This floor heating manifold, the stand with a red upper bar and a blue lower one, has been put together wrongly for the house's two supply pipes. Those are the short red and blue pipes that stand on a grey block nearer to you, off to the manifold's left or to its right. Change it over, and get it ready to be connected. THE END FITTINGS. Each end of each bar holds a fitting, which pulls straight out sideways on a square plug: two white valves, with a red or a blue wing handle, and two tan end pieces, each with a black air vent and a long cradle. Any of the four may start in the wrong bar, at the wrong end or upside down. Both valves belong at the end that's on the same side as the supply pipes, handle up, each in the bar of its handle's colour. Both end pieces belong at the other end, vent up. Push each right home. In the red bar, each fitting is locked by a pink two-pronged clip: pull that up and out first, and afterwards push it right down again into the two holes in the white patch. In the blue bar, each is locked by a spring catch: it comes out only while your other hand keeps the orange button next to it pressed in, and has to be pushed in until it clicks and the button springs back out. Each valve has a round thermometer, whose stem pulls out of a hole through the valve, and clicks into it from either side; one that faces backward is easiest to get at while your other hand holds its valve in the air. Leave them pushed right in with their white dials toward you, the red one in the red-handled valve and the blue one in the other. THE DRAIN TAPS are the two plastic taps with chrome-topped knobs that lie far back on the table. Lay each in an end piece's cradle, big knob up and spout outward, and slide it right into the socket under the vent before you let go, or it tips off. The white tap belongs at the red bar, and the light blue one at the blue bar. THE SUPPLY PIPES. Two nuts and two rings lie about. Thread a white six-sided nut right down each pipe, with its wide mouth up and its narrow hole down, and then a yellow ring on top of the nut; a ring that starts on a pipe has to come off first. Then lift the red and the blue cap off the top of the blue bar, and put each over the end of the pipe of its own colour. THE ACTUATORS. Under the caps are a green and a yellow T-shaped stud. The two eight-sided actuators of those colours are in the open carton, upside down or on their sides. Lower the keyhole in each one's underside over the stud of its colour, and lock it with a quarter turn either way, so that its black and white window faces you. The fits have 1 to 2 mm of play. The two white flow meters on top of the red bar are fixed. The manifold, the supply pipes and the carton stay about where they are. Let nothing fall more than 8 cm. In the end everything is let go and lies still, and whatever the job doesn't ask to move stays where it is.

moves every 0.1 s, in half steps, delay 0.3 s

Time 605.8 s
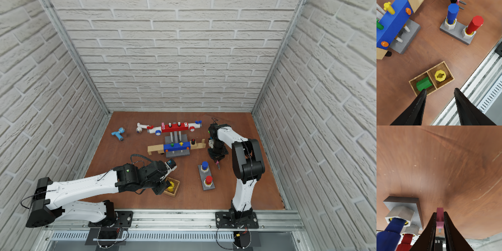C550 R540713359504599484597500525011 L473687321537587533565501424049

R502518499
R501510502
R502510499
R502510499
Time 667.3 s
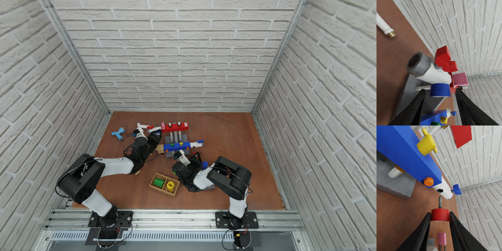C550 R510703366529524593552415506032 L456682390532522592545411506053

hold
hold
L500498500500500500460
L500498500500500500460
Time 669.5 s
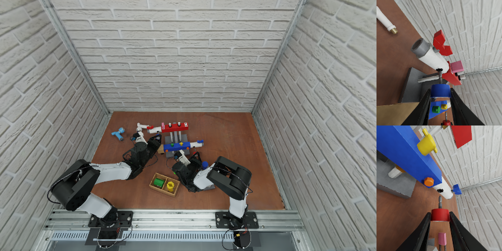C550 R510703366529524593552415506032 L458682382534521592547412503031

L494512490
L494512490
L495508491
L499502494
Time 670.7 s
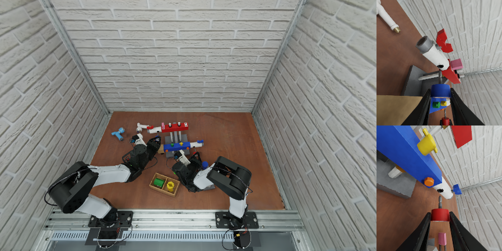C550 R510703366529524593552415506032 L457682380532521592545411505031

R503454482
R522412475503494498490 L515480491511500498490
R536372474505492497490 L533460480522500494490
R578388490500492496490 L566438462537498484490
R607426507490490492490 L586422453549494477490
R629476520488490488490 L598456450540486478490
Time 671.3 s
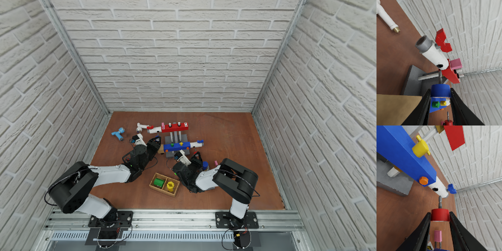C550 R512693363526523594552415506032 L459681379533518592544410502031

R627498524490484492490 L598490453528478481490
R606502520498480497490 L600530461509476492490
R591490522505478501490 L604560463497478502490
R574482514509488504490 L602600471478482518490
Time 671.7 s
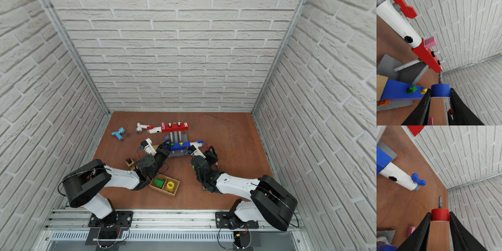C550 R534685364528526592551414509032 L478677368537499593536408485031

R567482506511500503490 L602636476464484533490
R533480504511500503490 L590652497454486544490
R509480504509498504490 L575662516449488552490
R494474506511496503490 L550620533464494538490
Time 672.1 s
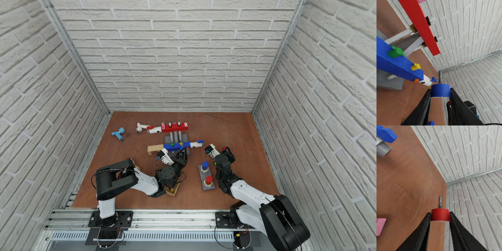C550 R553688365529529591551414511032 L498685360533503594536407490031

R494472506512496504490 L534576540478500522490
R496472505512496504490 L511550530488502514490
R496474505512498504490 L505536523492502510490
R498476504509498504490 L505534511494502509490
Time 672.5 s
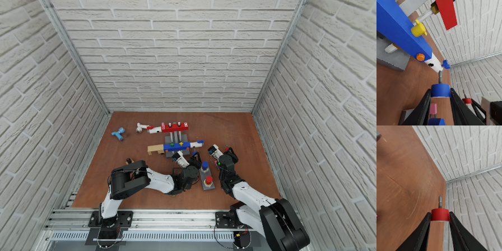C550 R555689365530529591550414511032 L511697363529521593547412505031

R499486503505500501490 L505536504495502510490
R501492502 L503536505495502510490
R501496502 L503536505495502510490
L503532505495500510490
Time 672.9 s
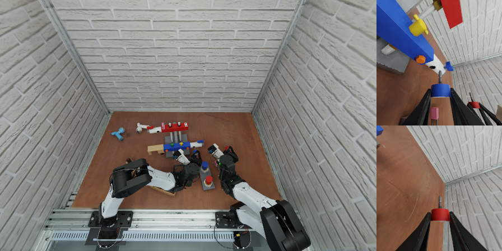C550 R554686366528526592551415508032 L511697365529521593547412506031

L500520504495500508490
L499508503
hold
hold
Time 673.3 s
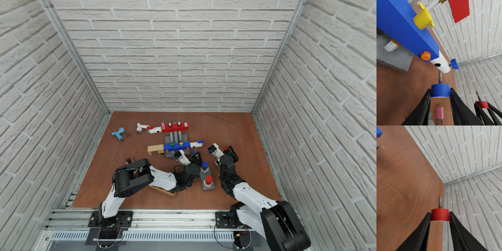C550 R554686366528525593551415508032 L512702365529525592551414507031

hold
L500496500
hold
L500496500
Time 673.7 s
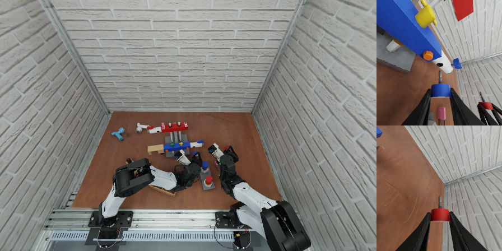C550 R554686366528525593551415508032 L511702366529526592551415508031

L500496500
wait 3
L496498509507498500490
L494500518513498502490
L494500518513498502490
L493506511509498504490
L495504503505500504490
hold
L496504500
L496504500
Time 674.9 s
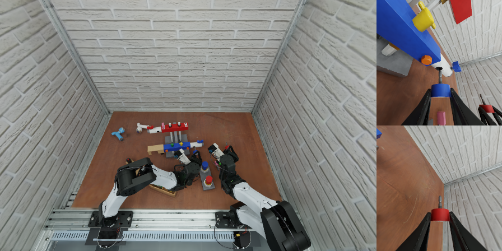C550 R554686366528525593551415508032 L511702368528522593551414505031

L496506500
L495508499
L495510499
L495510499
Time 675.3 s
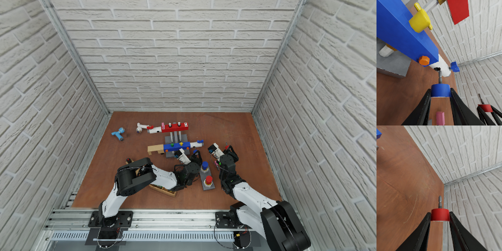C550 R554686366528525593551415508032 L511701368529521593551414504031

L497506499
hold
hold
hold
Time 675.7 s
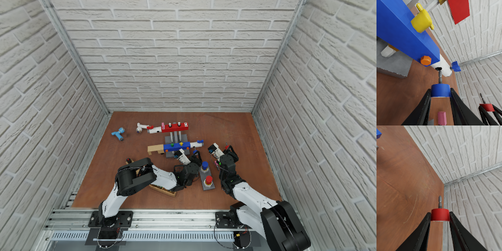C550 R554686366528525593551415508032 L511702368529521593552415504031

L499500505
L496502509497500502490
L497500514
L497498518498500501490
L503496512
L505496509
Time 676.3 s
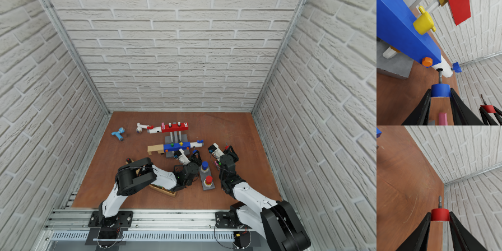C550 R554686366528525593551415508032 L510702369527522594552415505031

L505496509
L505496509
L505496509
L505496509
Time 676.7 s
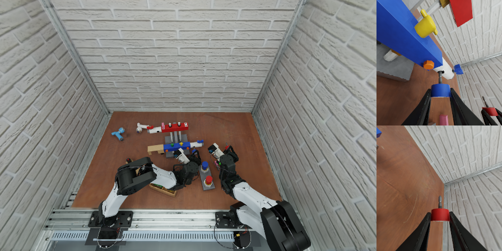C550 R554686366528525593551415508032 L510702369527522594553415505031

L504498507
L505498501
L505498497
L505500497
L505500497
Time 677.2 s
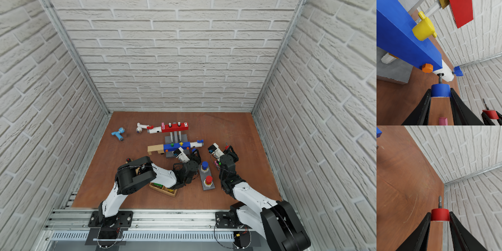C550 R554686366528525593551415508032 L510702371527522594552415505031

L505498497
L502498496
L502500496
L502500496
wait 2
L504502507497504499490
L503504517493506500490
L503506524491506501490
L504506530489506502490
L503502528493504500490
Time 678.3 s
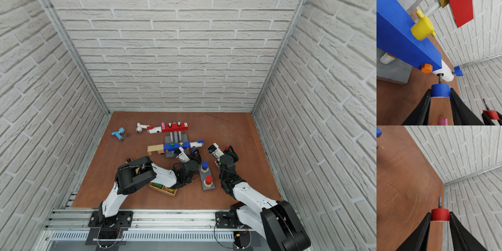C550 R554686366528525593551415508032 L510702371527523593553415505031

L500498528496502498490
L501498518495504496490
L503500512
L504500507
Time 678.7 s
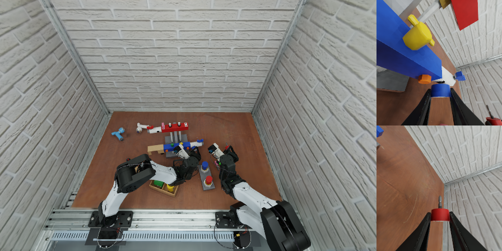C550 R554686366528525593551415508032 L509702376527525593554416507031

L504500507
L504500507
L504500507
L504500507
L504500507
L504500507
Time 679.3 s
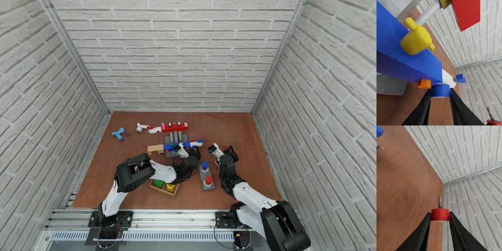C550 R554686366528525593551415508032 L509702376527525593553416507031

L504500507
L504500507
L504500507
L504500507
L504500507499504498515
L504500507499504498515
L504500507499504498514
L497500502
L495502496
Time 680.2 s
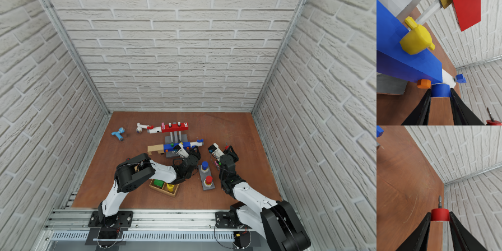C550 R554686366528525593551415508032 L510702377530526592552415507044

L495502496
L495502496
L495502496
L486496481501494502500
